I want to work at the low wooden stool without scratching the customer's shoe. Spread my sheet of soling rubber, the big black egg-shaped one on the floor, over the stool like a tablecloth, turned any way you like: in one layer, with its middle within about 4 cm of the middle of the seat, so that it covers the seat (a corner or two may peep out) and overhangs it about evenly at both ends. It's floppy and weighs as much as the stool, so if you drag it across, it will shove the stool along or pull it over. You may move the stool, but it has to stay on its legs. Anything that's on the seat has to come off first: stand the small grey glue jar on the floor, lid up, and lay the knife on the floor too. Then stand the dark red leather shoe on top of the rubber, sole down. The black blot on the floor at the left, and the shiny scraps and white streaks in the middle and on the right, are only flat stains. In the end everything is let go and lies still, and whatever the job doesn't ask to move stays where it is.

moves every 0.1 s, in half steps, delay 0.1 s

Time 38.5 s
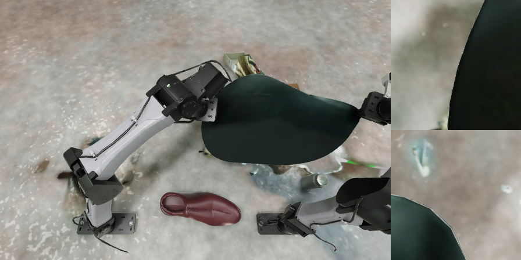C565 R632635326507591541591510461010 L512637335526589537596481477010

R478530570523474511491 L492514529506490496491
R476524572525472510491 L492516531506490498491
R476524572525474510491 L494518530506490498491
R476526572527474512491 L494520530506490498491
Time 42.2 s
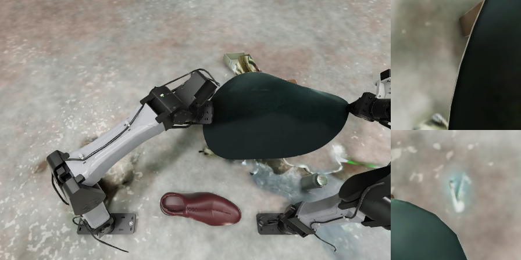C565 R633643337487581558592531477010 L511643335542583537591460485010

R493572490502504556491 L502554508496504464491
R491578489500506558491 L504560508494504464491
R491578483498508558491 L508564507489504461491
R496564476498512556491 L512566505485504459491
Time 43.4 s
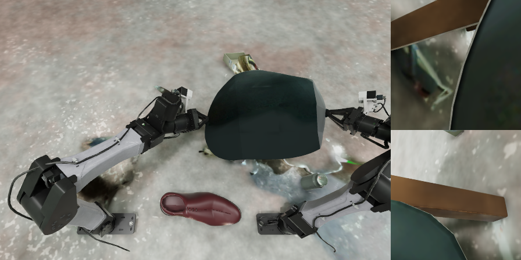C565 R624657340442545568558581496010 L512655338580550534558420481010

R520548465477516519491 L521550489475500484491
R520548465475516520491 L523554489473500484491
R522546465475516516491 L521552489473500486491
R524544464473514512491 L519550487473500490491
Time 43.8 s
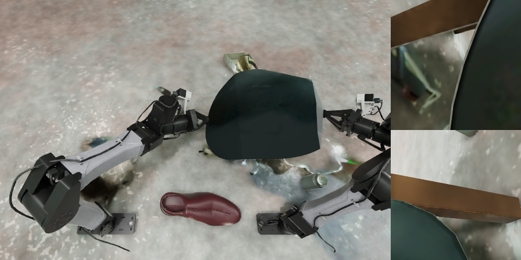C565 R623659340438539568552586498010 L513657338583544534552417481010

R526542464472514508526 L517548485474498494527
R528540464472514506526 L517546485474498498527
R528540464470516508520 L517546481478502499520
R528544460461518512500 L518546467482510503500
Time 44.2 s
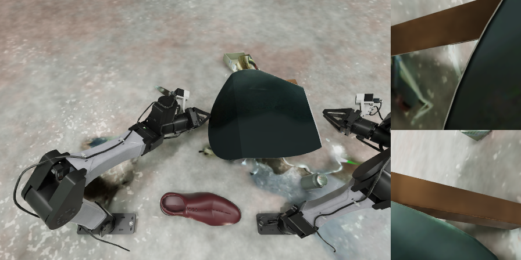C565 R623658341438535570554584506035 L512658341583541537548413489036

R524548460457518513500 L518540465486514505500
R518548463457516511500 L512530467490514507500
R508546469458512509500 L510524469492512504500
R501540478464508506500 L506520474494510504500
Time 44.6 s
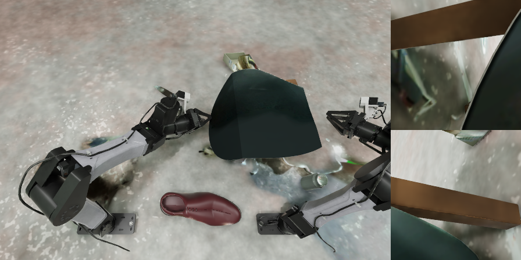C565 R626660338440537571550587497035 L514661340584543534548413492036

R503532484472506502500 L503518480494508506500
R503524488480504499500 L499514488496506504500
R503518492486502497500 L498508494
R504512494492500497500 L498504498
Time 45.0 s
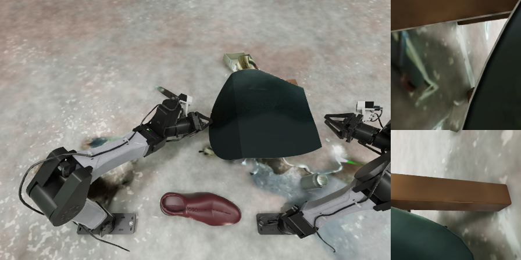C565 R626662337440542568548587488035 L514663337584545531549413493036

R504506498
hold
R502498502
R502494502 L498500504
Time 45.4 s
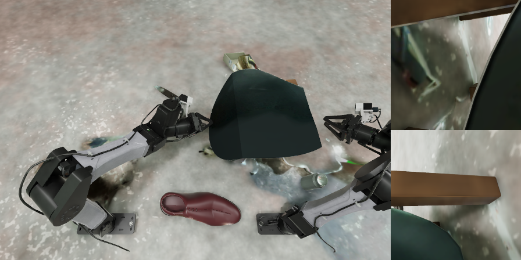C565 R626664336441545567548586484035 L514663337584545530550414492036

R502494504 L498498504
R502494502
R502494504
R502494504
R502494504
R502494504
R508490496 L492492497
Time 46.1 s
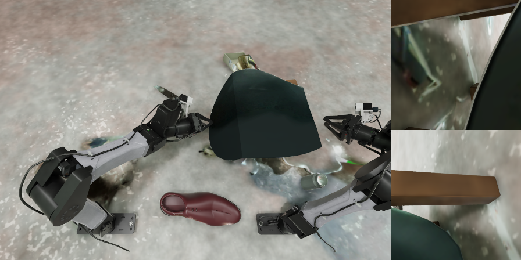C565 R626664336441545567548586484035 L514663337584545530550414492036

R515486487 L482488493
R528474468 L459476485
R535466454 L436462476
R521448447501498492500 L418450477502498506500
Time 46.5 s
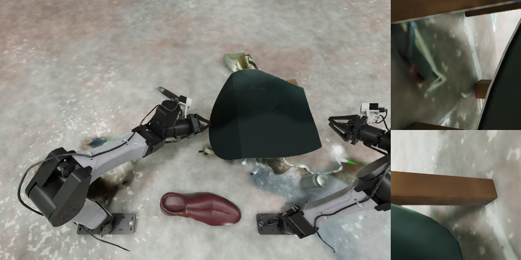C565 R631661333443545568550586486035 L510663336583547529551414493036

R498436442501494486500 L413452481501500514500
R481450457499492488500 L439466486501502512500
R467434460503492478500 L435480486497504520500
R459420458506492472500 L429480488496504524500
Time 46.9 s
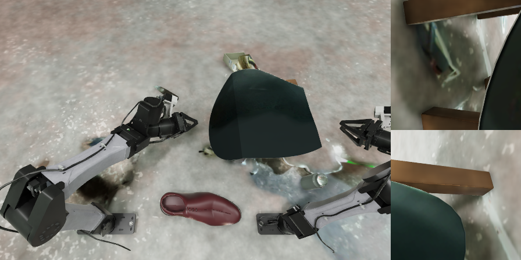C565 R633656327443546568552584486035 L500660334580552530556417494036

R449412455506492466500 L413468493498502530500
R441416452504492466500 L405458494500502532500
R433430452500492468500 L405462490498504534500
R427444453498490470500 L401472486496504536500
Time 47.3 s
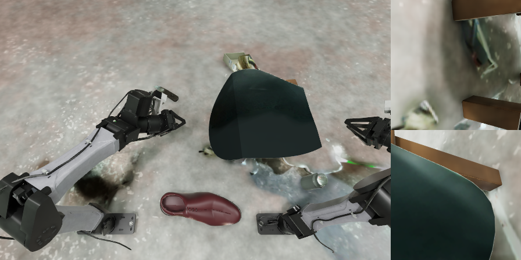C565 R627641321451553569568573493035 L486657335570565528569427497036

R421456455496490472500 L399480484494502538500
R417460457496488474500 L397484482495502540500
R411466458496488474500 L395482485497500542500
R411470458496488476500 L391484487497500542500
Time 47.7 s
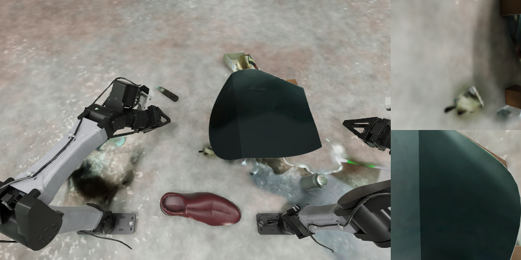C565 R617633316455559567578562497035 L473655336559577525580439499036

R409478458494488476500 L389486487495500544500
R409484458493488478500 L389490487493500545500
R411492458491488483500 L391494485491502545500
R413496455491490485500 L391500485487502545500
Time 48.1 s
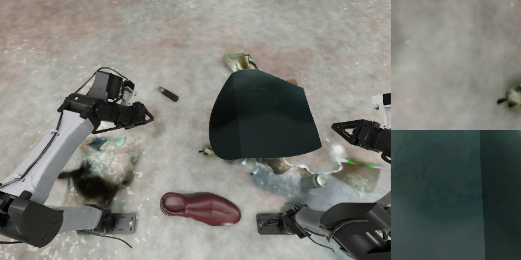C565 R603628311457564564585552505035 L458652336545586525589454499036

R415502455491488487500 L389500483487502545500
R415506455491488487500 L391496483487502545500
R417510453491488487500 L391492481487502545500
R419514453491488489500 L389490481487502545500
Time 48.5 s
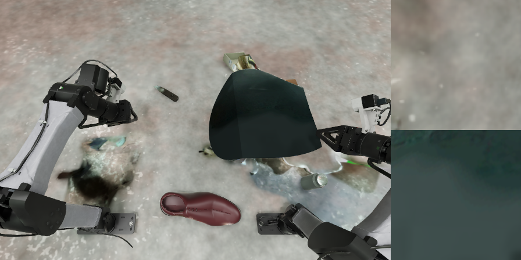C565 R589627305456568558588546513035 L444651337529594521596470501036

R423518453489486489500 L389492481485502545500
R427520453489486489500 L389492481485502545500
R429526452489484489500 L409492480486502539500
R433528452491484491500 L425492479488500533500
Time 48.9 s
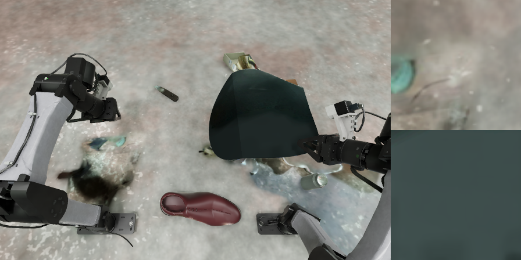C565 R575628298451572549587542524035 L430650338512598517599487501036

R437532452491482491505 L451492479490500525500
R441532458493482490505 L465492482491500519500
R443534461495480490500 L475492484493498512500
R446534469501480490500 L479492483495498510500
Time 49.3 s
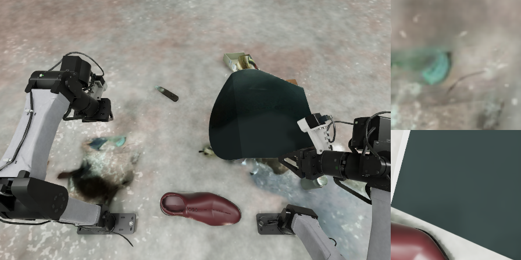C565 R564632289446576535583543535039 L426650337506599515600494499036

R446534475503480492500 L481490485495496510500
R445534479506480494500 L481490487497496508500
R443532486508482496500 L485492489496496506500
R441532490510482495500 L489496491496496504500
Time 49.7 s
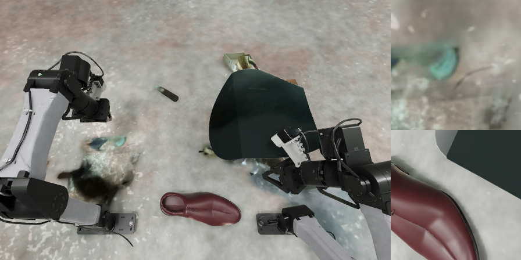C565 R552639279443580517575542551039 L425650336503599513600497500036

R439528494512484499500 L496498494
R436528496512484501500
R432528498512484503500
R426528499512484505500
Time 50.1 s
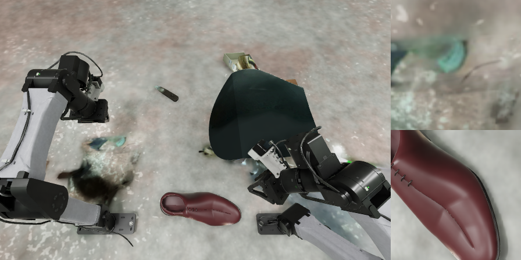C565 R543645272443582505565541564039 L424649335502599512600498500036

R422528503512484507500
R418530505512486507500
R414532505512486507500
R412532504513484509500
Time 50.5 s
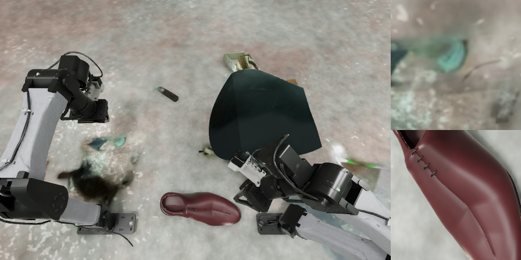C565 R534650268444583496556541572039 L424649335502599512600498500036

R410532506513484509500
R410534506513484511500
R410532504513484511500
R408534502511482511500
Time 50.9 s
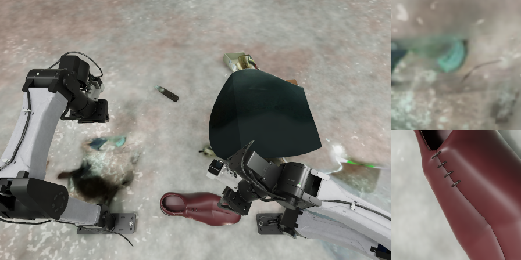C565 R521658265448584486545540580039 L424649335502599512600498501036

R408536504511480511500
R406536502511478513500
R406530502509474515500
R408522500509474517500
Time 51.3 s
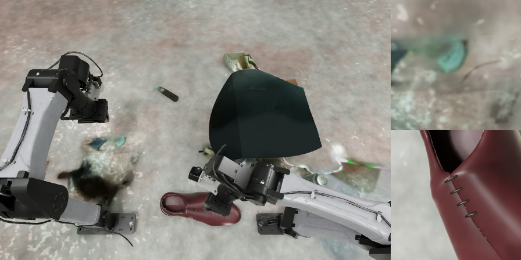C565 R511668264454586480538540584039 L424649335502599512600498501036

R420506501507478520500
R424492501507480522500
R430486500507482522500
R434490500505482520500
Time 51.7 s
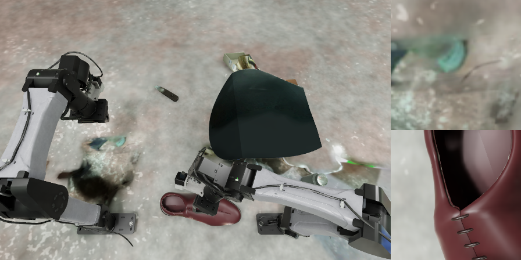C565 R504672263456586475529540587039 L424649335502599512600498501036

R442492500505484518500
R450490499505488518500
R456486499505490518500
R458486499505490518500
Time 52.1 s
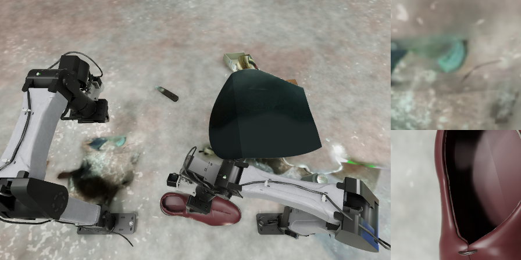C565 R500674263457586471524541588039 L424649335502599512600498501036

R456488499505490516500
R454490499505490516500
R456490499505490516500
R462486498505494516500
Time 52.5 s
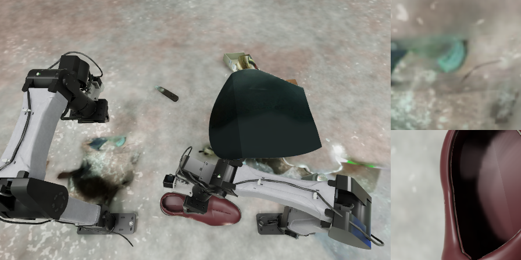C565 R497675263458586469520542589039 L424649335502599512600498501036

R466482500505496516500
R470482500505496516500
R470482500505498516500
R472482500505498514500
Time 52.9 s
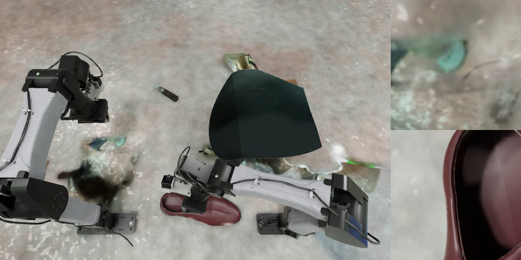C565 R497675263458585469519542589039 L424649335502599512600498501036

R472484500505498514500
R476484502505498512500
R482488503503500510500
R488492503500500506500
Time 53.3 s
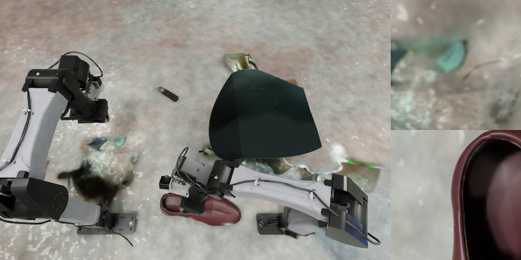C565 R494674263455584470516541590039 L424649335502599512600498501036

R494496500
hold
hold
hold
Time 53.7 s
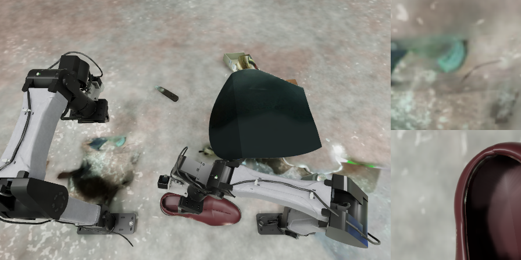C565 R493673263453583470515541590039 L424649335502599512600498501036

hold
R496508498500502500500
R492516495
R479538487500504504500
R471560482500504504500
R471578480
R471584482500506498500
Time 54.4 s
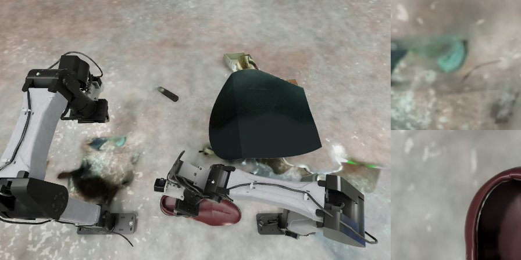C565 R489677260450581469513542590039 L424649335502599512600498501036

R475568490502506498500
R480556495504508498500
R490542503506508498500
R498538504506508496500
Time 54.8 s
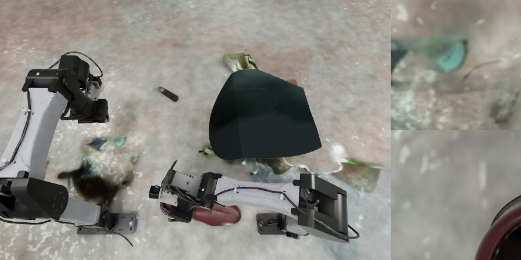C565 R483684257449580468512543589039 L424649335502599512600498501036

R506534506504506494500
R512534505503506492500
R516534505503506492490
R516532505503504492490
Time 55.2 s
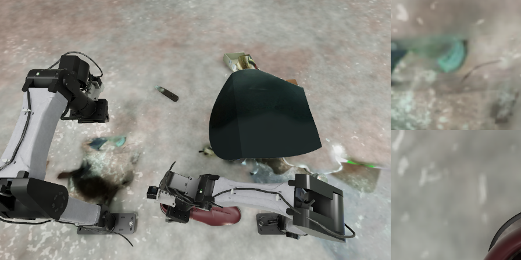C565 R481685257448579469512543589036 L424649335502599512600498501036

R518530505503504492486
R518530501501504492491
R518528499499502492485
R514522499499502492489
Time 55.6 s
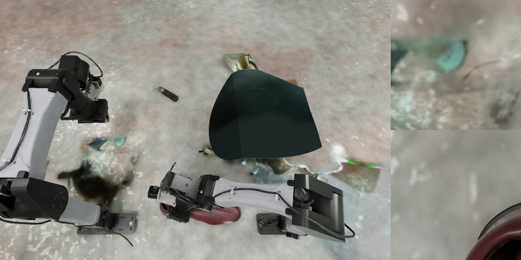C565 R483688258449581471514541590018 L424649335502599512600498501036

R506510500500502496482
R504504500500500498487
R504502500500500498491
R504502500500500498492
